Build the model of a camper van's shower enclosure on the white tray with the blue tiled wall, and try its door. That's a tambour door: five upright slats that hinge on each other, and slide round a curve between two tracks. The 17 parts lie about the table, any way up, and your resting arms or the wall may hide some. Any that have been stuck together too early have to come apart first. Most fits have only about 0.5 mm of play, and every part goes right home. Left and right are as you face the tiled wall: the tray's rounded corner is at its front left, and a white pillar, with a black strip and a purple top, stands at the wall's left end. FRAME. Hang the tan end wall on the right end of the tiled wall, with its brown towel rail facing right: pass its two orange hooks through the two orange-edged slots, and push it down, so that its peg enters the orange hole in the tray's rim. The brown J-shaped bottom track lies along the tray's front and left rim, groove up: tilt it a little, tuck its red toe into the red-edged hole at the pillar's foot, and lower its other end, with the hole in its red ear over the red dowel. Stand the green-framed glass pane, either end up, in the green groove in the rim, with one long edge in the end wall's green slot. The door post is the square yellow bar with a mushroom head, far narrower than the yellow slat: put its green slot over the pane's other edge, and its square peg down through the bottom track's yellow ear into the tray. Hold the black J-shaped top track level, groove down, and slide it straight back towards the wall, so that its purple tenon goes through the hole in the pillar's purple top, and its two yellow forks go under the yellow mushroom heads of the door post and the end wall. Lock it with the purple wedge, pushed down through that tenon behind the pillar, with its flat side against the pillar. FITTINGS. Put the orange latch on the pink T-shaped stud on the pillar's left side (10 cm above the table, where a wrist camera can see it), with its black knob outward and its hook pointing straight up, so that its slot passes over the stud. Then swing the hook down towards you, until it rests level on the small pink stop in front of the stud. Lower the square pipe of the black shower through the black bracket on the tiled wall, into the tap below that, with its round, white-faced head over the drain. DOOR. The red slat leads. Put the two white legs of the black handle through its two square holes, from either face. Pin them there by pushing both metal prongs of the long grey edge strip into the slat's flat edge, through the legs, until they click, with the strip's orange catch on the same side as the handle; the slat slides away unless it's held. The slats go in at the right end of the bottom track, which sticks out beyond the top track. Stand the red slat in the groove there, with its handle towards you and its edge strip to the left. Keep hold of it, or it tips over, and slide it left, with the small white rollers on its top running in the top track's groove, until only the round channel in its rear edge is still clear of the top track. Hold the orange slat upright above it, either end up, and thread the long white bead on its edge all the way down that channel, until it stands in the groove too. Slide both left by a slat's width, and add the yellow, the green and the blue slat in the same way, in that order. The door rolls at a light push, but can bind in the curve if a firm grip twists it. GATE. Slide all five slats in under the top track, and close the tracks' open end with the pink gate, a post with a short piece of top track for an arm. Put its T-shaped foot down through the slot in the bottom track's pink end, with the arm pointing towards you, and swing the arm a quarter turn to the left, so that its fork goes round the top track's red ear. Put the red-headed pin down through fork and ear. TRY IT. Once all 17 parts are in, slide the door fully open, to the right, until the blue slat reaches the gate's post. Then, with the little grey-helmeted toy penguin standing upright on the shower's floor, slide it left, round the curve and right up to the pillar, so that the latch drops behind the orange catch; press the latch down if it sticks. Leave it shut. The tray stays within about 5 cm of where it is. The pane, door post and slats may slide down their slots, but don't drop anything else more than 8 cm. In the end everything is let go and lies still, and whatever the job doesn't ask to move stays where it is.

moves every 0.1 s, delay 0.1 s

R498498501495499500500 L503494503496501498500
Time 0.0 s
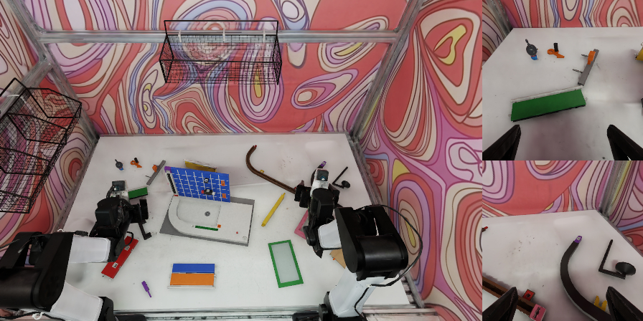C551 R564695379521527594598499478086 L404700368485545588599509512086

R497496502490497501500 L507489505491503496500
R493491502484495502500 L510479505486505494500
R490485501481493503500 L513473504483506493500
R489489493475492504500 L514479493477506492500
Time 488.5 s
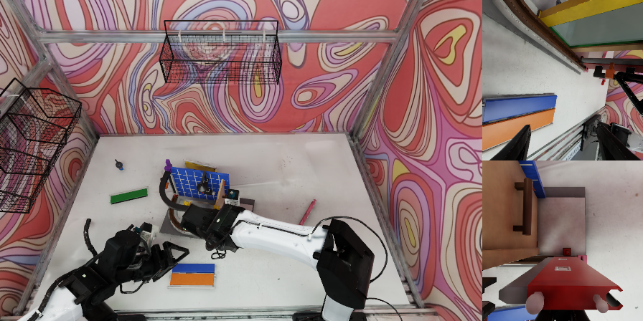C551 R492686334511585552598499481011 L455693316568561540561422514065

R501508499
R502508499
R501506499
R501505500
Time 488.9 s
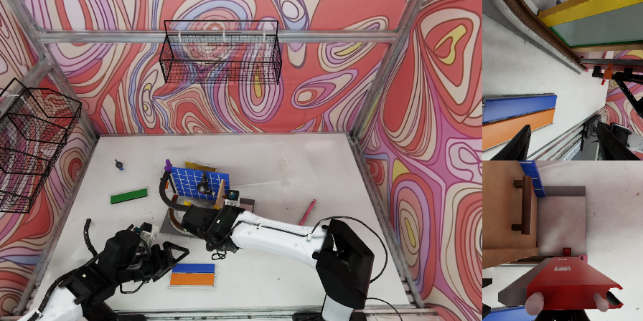C551 R492687334512585552598498481011 L455693316568561540561422514065

R500503500
hold
hold
hold
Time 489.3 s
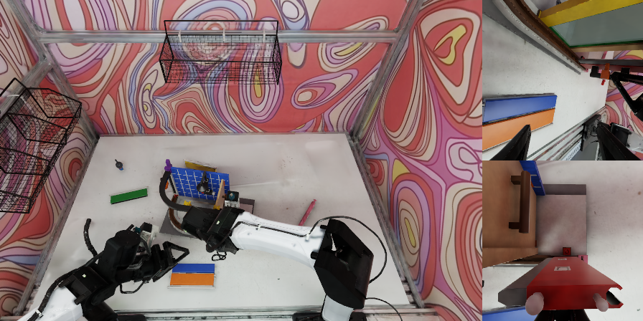C551 R492688334512585552598498481011 L455693316568561540561422514065

hold
R498500500499500500508
R495500500
R493500500
R491499500500501501500
R490499501
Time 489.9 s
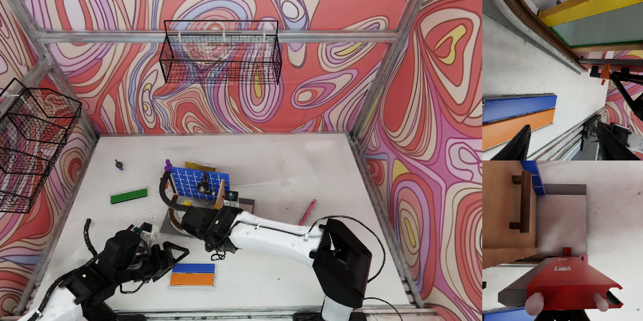C551 R492688334513585551598497481011 L455693316568561540561422514065

R489499502500502502500
R488499503500503502500
R488499502500503502500
R491500502500503502500
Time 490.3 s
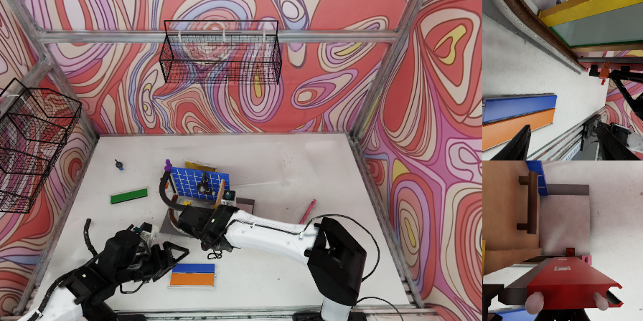C551 R489688335513585551598497481011 L455693316568561540561422514065

R493500501500502502500
R496500500
R496500500
R496500500
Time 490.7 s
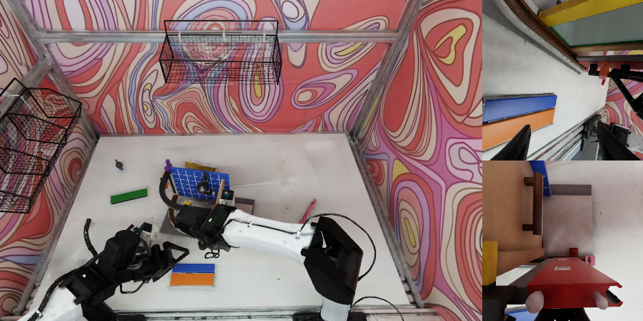C551 R489688335513585551598497480011 L455693316568561540561422514065

R496500500
R497500500
R498500500
hold
